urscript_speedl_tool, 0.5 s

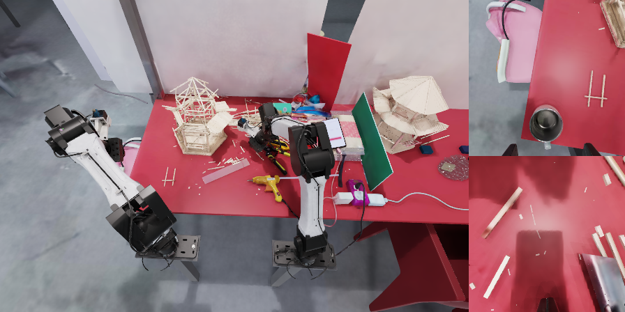R 81 833 634, -36 89 28, 58 -3 82, 2. L -370 609 426, -6 88 47, 99 1 12, 49. Camera 849, 0 82 57, 100 0 0

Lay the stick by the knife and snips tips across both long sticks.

speedl(in_tool([0.001, 0.001, -0.002, 0.00, -0.01, 0.00]), a=5) # right
rq_move(255) # right
speedl(in_tool([0.000, 0.000, 0.000, 0.00, 0.00, 0.00]), a=5) # left
rq_move(119) # left
